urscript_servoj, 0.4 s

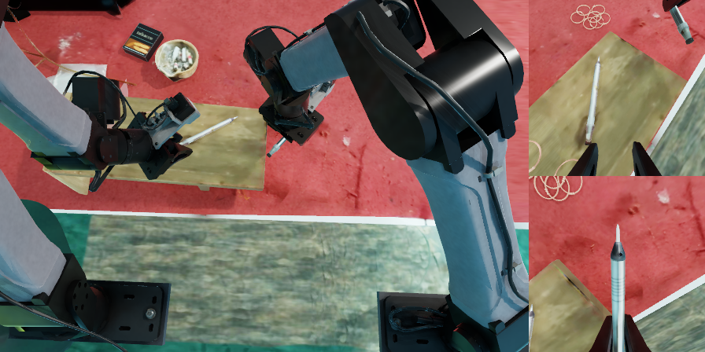R joints 35 140 80 -26 6 73, 343 -27 167, 10 -5 -99, -63 -78 -3, 12. L joints 2 121 28 27 31 48, 291 181 199, 36 -49 -80, -80 -60 1, 33. Camera 35 1 848, 29 3 -96, 4 -100 -2
servoj([0.6105, 2.4395, 1.3970, -0.4583, 0.1035, 1.2774]) # right
rq_move(223) # right
servoj([0.0390, 2.1126, 0.4937, 0.4674, 0.5330, 0.8415]) # left
rq_move(163) # left

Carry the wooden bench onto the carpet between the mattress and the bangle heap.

servoj([0.7056, 2.5177, 1.5328, -0.5617, 0.0954, 1.4862]) # right
rq_move(255) # right
servoj([0.2421, 1.9581, 0.2896, 0.4606, 0.5431, 0.9262]) # left
rq_move(107) # left
